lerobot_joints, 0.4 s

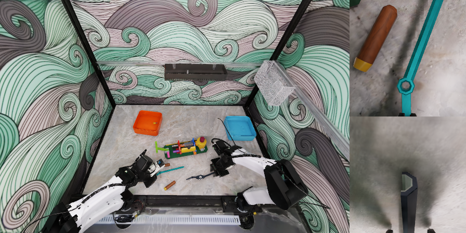R joints 25 81 37 -45 -16 94, 161 -180 17, -9 25 -96, -94 -35 0, 31. L joints -38 45 18 -35 9 13, 135 164 40, 28 -41 -87, -81 -59 1, 7. Camera -135 54 887, 65 0 -76, 1 -100 1
{"right_j1.pos": 25.1, "right_j2.pos": 81.4, "right_j3.pos": 36.6, "right_j4.pos": -44.9, "right_j5.pos": -15.8, "right_j6.pos": 94.1, "right_grip.pos": 33, "left_j1.pos": -38.1, "left_j2.pos": 45.0, "left_j3.pos": 18.4, "left_j4.pos": -35.3, "left_j5.pos": 8.5, "left_j6.pos": 12.9, "left_grip.pos": 7}

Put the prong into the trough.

{"right_j1.pos": 25.1, "right_j2.pos": 81.4, "right_j3.pos": 36.6, "right_j4.pos": -44.8, "right_j5.pos": -15.8, "right_j6.pos": 94.2, "right_grip.pos": 0, "left_j1.pos": -38.1, "left_j2.pos": 45.0, "left_j3.pos": 18.4, "left_j4.pos": -35.3, "left_j5.pos": 8.5, "left_j6.pos": 12.9, "left_grip.pos": 0}
